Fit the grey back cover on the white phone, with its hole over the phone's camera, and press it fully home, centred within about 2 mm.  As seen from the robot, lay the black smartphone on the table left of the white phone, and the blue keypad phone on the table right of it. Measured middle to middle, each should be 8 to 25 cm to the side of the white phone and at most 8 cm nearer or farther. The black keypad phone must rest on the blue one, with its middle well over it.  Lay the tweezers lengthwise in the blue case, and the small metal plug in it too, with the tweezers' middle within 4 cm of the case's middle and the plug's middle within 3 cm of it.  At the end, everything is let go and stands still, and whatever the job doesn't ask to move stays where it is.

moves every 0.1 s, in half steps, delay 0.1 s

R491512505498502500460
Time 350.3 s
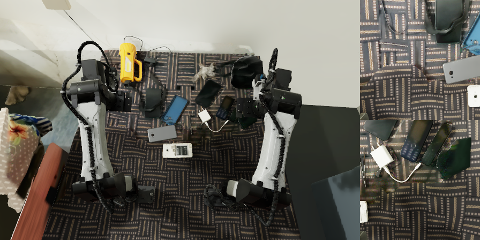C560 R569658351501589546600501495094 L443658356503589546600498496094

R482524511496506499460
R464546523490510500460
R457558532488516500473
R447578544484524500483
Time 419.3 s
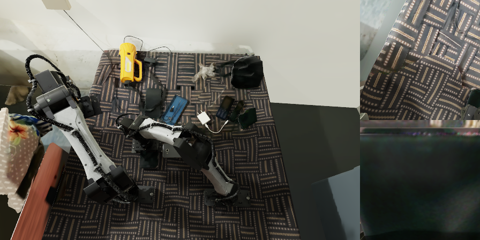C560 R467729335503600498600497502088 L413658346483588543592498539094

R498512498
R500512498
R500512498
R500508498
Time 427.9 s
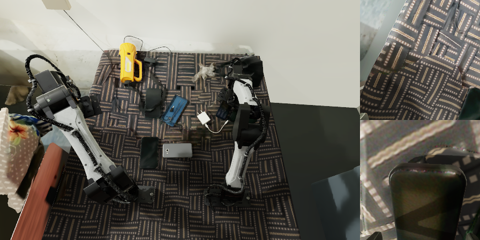C560 R566716397503598521589507454069 L413658346483588544592498539094

R498542498
R499542496494500501500
R499542496494500501500
R499536496494500501500
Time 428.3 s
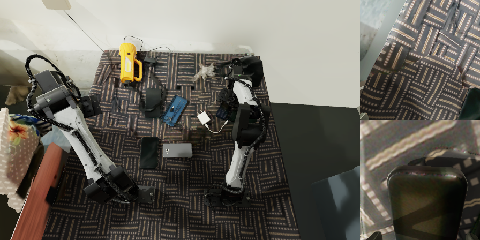C560 R566718397503598521589507454069 L413658346483588544592498539094

R498522498
R500508500
hold
hold
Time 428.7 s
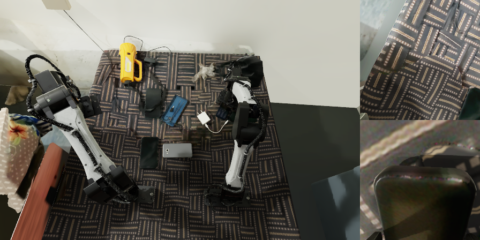C560 R566721396503598519589506454069 L413658346483588544592498539094

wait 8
R500502502500500500476
R498502502500500500476
R498502500500498500488
R498502500500498500489
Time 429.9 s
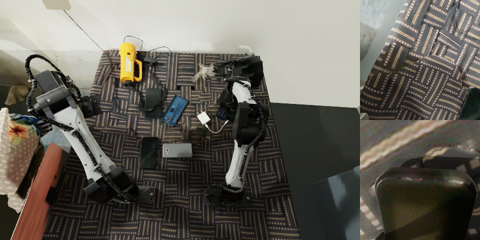C560 R566721397503598519589506454057 L413658346483588544592498539094

R498502500500500500489
R498502500500500500489
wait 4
R499488496
R497474493
R496446487
R495420479
R483396453496490499490
R469372428496482499490
R456382416498474500490
R447408409498470500490
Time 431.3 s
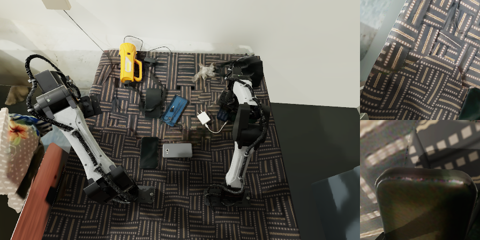C560 R563713390502599515591505459057 L413658346483588544592498539094

R445450398490468500490
R462472421490476500490
R465476426490476500490
R463470425494476499490
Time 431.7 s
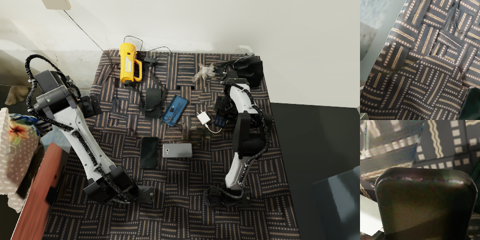C560 R557713378500600509596503471057 L413658346483588544592498539094

R452468416496472499490
R461462437500478500490
R465464440500478498490
R466472434498478498490
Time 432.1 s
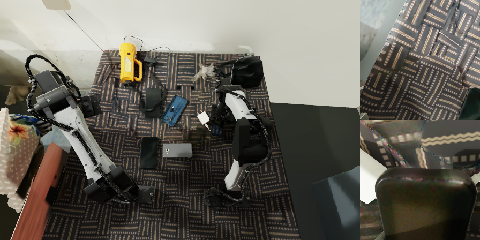C560 R550714368499600504598502482057 L413658346483588544592498539094

R458478417496476497490
R467472440500482498490
R470470445502484498490
R469476439502486498490
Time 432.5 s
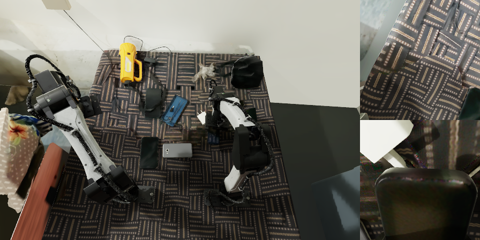C560 R544715357499600500600501492057 L413658346483588544592498539094

R460482421501484496490
R470476443502490498490
R471478449506496499490
R470484443506500499490
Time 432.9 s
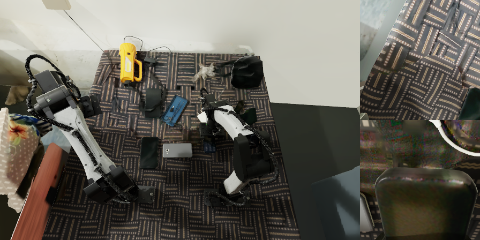C560 R538717347500600497600500502057 L413658346483588544592498539094

R463490425
R470482447
R484500471508506501490
R492516489508508501490
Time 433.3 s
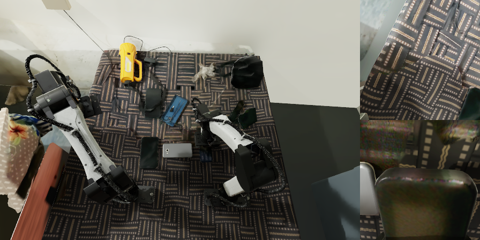C560 R533719337501600496600499506057 L413658346483588544592498539094

R494528489506508501490
R493518495508506501490
R491512503508504501490
R495510507506504501490
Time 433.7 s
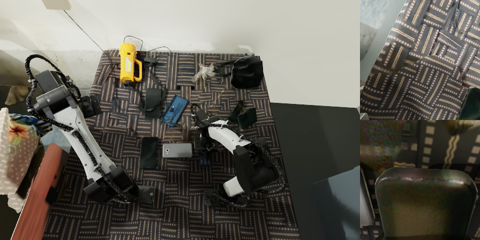C560 R533726335501600497600500503057 L413658346483588544592498539094

R497510506504504499490
R497510504
R500504502
R500502502
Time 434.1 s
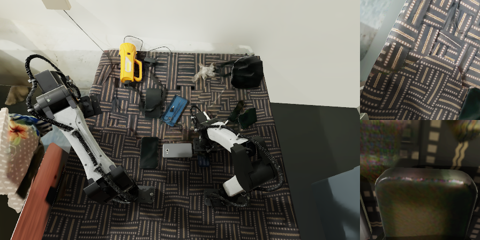C560 R532730335500600498600500503057 L413658346483588544592498539094

R500502502
R500504500
R500500500
R500496500
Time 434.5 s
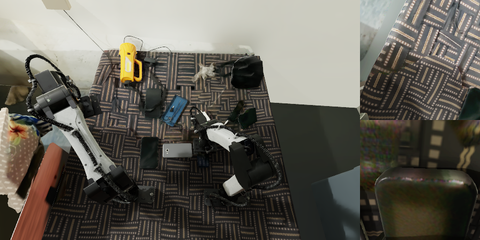C560 R532732335500600498600500503057 L413658346483588544592498539094

R502496498
R502496498
R501496496
R503496496
R503496496
R503496496
